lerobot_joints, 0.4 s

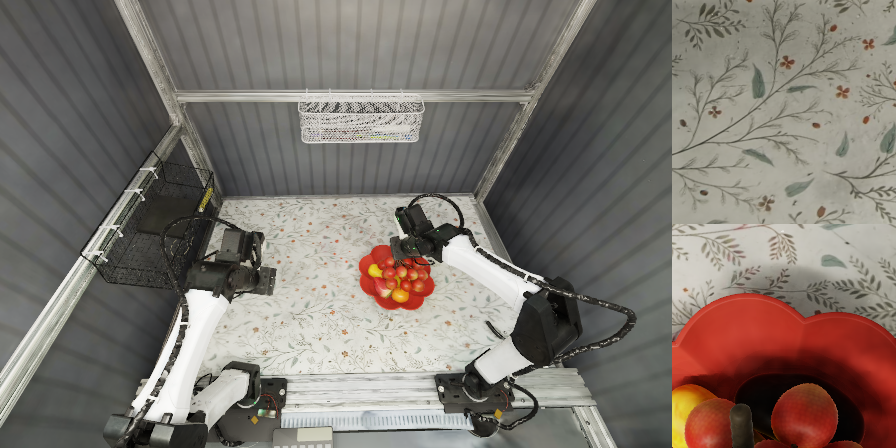R joints 29 91 73 -41 11 16, 364 -139 162, 53 9 -84, 17 -99 0, 41. L joints -9 59 64 -67 -1 0, 235 270 212, 46 -7 -89, -15 -99 -1, 67. Camera -126 70 876, 64 -1 -77, -2 -100 0
{"right_j1.pos": 28.6, "right_j2.pos": 90.5, "right_j3.pos": 73.2, "right_j4.pos": -41.0, "right_j5.pos": 10.7, "right_j6.pos": 16.1, "right_grip.pos": 42, "left_j1.pos": -9.1, "left_j2.pos": 59.1, "left_j3.pos": 64.2, "left_j4.pos": -67.1, "left_j5.pos": -0.7, "left_j6.pos": -0.1, "left_grip.pos": 69}

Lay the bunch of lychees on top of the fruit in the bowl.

{"right_j1.pos": 28.2, "right_j2.pos": 93.6, "right_j3.pos": 99.9, "right_j4.pos": -66.5, "right_j5.pos": 8.3, "right_j6.pos": 13.2, "right_grip.pos": 43, "left_j1.pos": -9.1, "left_j2.pos": 59.1, "left_j3.pos": 64.2, "left_j4.pos": -67.1, "left_j5.pos": -0.7, "left_j6.pos": -0.1, "left_grip.pos": 70}
